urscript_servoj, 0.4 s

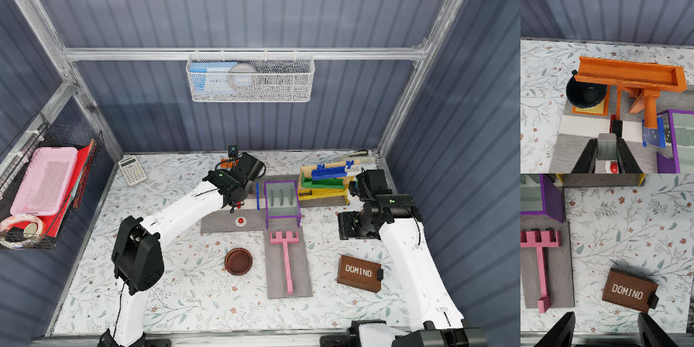R joints 2 73 73 -73 1 1, 255 -299 217, 31 1 -95, 0 -100 0, 56. L joints -41 121 108 -44 -36 -34, 458 37 192, 72 15 -68, 13 -99 -7, 16. Camera -113 -45 925, 63 0 -78, -2 -100 -1
servoj([0.0315, 1.2667, 1.2816, -1.2813, 0.0232, 0.0195]) # right
rq_move(95) # right
servoj([-0.7210, 2.1110, 1.8882, -0.7623, -0.6290, -0.5993]) # left
rq_move(208) # left

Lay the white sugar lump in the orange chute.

rq_move(91) # right
servoj([-0.6580, 2.1972, 2.0412, -0.6447, -0.5603, -0.4174]) # left
rq_move(219) # left
